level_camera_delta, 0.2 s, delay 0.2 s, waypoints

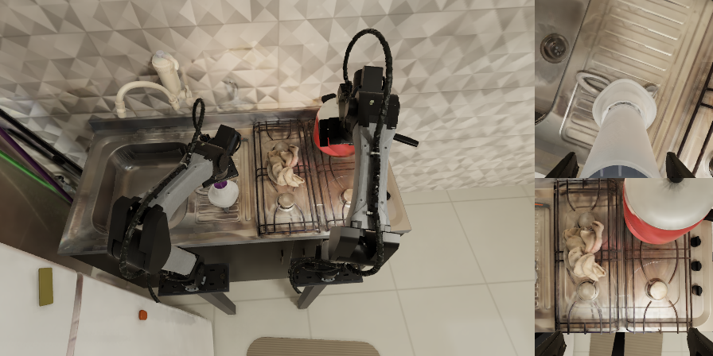R 179 600 472, -5 89 45, 100 2 7, 93. L -174 777 466, -18 91 37, 92 2 40, 68. Camera 945, -2 86 50, 100 2 0

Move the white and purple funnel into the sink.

L501501501500502499489
